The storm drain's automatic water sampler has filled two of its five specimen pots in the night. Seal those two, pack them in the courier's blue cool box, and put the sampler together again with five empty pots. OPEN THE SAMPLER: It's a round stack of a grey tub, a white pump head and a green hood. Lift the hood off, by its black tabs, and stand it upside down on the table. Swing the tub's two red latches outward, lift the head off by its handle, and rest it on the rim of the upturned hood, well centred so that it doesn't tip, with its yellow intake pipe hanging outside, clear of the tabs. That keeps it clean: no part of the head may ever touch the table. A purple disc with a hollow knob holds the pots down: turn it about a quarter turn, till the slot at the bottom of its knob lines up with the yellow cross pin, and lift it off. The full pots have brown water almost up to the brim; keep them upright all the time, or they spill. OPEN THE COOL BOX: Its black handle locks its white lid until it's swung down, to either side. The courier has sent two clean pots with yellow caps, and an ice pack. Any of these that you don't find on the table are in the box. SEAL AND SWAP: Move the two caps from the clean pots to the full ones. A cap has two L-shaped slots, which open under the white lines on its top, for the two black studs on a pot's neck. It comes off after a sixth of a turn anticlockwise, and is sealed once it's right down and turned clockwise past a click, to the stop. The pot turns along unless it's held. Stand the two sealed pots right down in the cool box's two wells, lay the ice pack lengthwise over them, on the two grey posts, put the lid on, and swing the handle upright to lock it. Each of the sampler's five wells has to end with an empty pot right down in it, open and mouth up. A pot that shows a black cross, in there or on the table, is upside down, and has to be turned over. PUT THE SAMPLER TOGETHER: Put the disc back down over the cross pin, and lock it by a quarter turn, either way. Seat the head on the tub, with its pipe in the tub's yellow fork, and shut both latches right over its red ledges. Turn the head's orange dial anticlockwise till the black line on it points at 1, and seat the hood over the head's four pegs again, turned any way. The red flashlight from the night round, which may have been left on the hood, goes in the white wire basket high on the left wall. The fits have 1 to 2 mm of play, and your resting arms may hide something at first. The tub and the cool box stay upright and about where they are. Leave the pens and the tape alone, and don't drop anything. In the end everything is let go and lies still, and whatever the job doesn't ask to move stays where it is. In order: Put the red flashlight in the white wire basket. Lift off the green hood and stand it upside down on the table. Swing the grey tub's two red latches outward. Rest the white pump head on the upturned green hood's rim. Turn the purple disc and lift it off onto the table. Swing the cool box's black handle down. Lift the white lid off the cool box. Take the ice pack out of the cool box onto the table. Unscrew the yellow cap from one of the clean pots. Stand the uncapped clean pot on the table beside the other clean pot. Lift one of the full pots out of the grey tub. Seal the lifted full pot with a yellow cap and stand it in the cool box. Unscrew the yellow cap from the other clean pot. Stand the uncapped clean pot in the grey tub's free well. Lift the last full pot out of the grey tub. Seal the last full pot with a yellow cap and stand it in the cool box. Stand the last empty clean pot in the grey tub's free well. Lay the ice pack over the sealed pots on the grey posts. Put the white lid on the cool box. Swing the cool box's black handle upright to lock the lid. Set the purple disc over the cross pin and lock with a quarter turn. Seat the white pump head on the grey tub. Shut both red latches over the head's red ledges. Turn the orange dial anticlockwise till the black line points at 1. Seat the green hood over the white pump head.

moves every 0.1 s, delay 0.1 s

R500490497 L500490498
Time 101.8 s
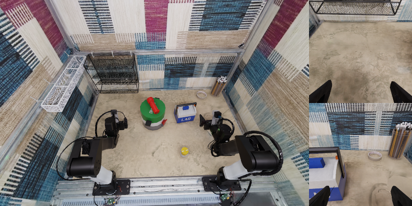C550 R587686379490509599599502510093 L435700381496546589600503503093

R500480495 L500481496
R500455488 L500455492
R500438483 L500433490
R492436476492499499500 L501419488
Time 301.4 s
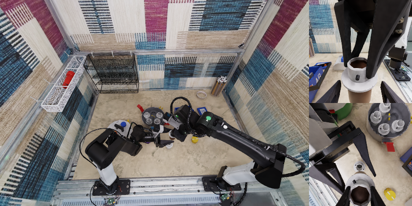C550 R524667336459587528556500583030 L525675335600495501501502400064

L503502502499499500491
L502501501500500500491
L501500500500500500495
hold
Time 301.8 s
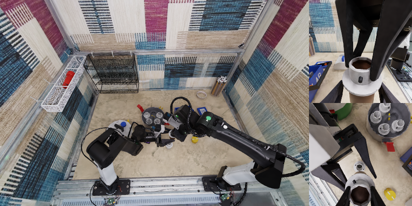C550 R524667336459587528556501583030 L526676336600496502502502400055

hold
hold
L500498499500500500482
L500498499500500500482
L500498500500500500475
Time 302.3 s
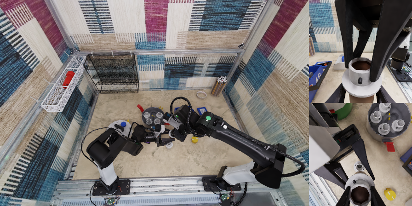C550 R524667336459587528556500583030 L527676336600496502502501400042

L500498500500500499483
L499498500500500499486
L499498500501500499486
L500498500501500499486
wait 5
R500500500500499501509
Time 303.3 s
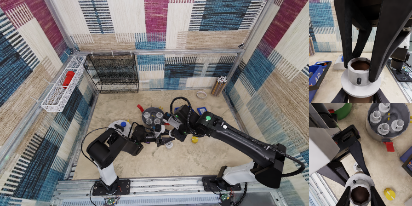C550 R524667336459587528557500582030 L527676336600496502502501400036

hold
R500499500500499501517
R500498500500499501516
R504489498503499504510
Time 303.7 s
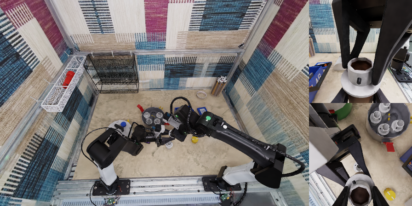C550 R524667336459587528556500583041 L527676336600495502502502400036

R509479496506499506500
R530488493507492505506 L500502500
R550501491507484503505 L500503500
R568527492506476498509 L500503500
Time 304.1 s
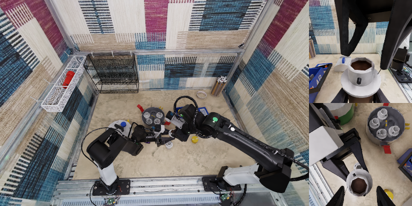C550 R528663335453583531554499584050 L527675336600494502502503400036

R570542491505469495507 L500503500
R560556496503463493510 L500503500
R549563500503460494506 L500503500
R534571510503459496508 L500503500
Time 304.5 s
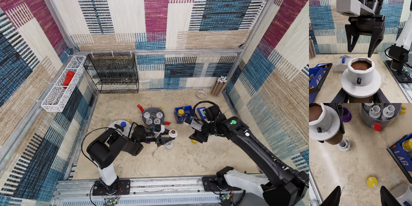C550 R553675338453584526539493592062 L527675336600494502502503400036

R525576518504460497506 L500503500
R515564520505465499506 L500502500
R511550518507471501500
R507533512507478502500
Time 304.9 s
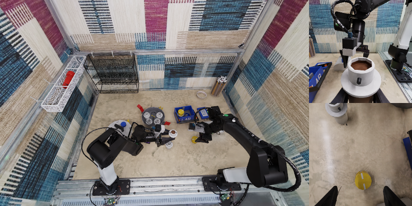C550 R563698346452587510509493599070 L527676336600495502502502400036

R505526507505483502500
R503521500501487501500
R502518496499491501500
R502513493497494502500
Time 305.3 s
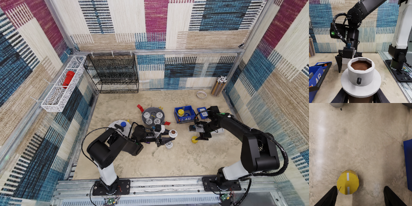C550 R565705352451587509493485599071 L527676336600495502502502400036

R501510492497496502500
R501508489496497502500
R499506488495498502500
R499505487494499502500
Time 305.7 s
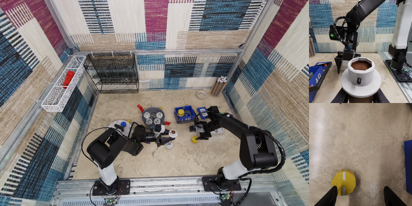C550 R566707353451587510489483598071 L527676336600495502502502400036

R499505486494499502500
R499505486494499502500
R500505487494500502500
R500505488494500501500
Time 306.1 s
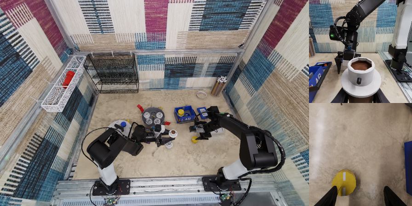C550 R566707352450586509488483598071 L527676336600495502502502400036

R500504490495500501500
R500502494
R500501497
hold
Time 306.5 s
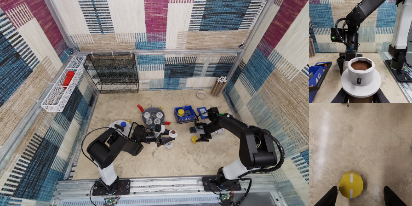C550 R566708350449586505489488599071 L527676336600495502502502400036

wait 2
R500503500499500499500
R500507498498500499500
R501514495495500499500
R501519493492500499500
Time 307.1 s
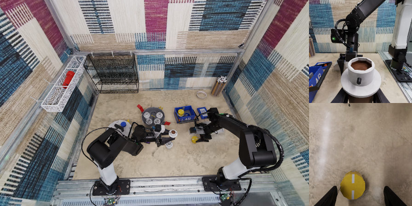C550 R566710349449586503489490599071 L527676336600495502502502400036

R501518495493500499500
R501514497494500499500
R501508499497500499500
R500505501
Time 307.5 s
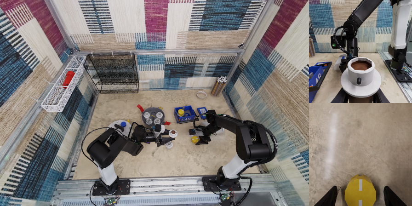C550 R566715346450586495488499599071 L527676336600495502502502400036

R500502502500500499493
R501501502501500499493
R501501503501500499495
R500501502
